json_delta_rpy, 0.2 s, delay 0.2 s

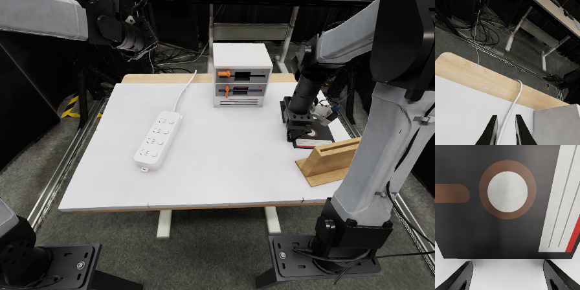R 351 -305 13, 1 2 -100, -100 8 0, 79. L 533 121 195, 86 -9 -51, 18 -87 46, 21. Camera -70 -50 465, 63 -5 -78, -5 -100 2

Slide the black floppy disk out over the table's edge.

{"right": {"position": {"x": -0.3, "y": -8.3, "z": 0.2}, "rotation": {"roll": 0.0, "pitch": 0.2, "yaw": 2.2}}, "left": {"grip": 0.24}}
